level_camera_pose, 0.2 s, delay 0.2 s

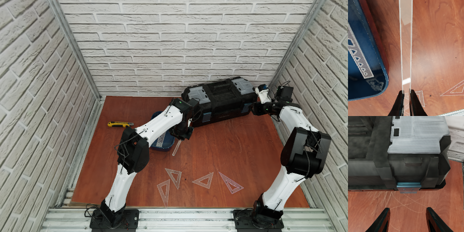R 439 708 629, -21 68 70, 96 1 28, 48. L 35 753 455, 2 100 5, 91 0 -41, 9. Camera 878, 0 78 62, 100 0 0
R610677407479568570596501528048 L509688364502600505591500459009

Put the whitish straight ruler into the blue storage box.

L497688374501600504595500468000
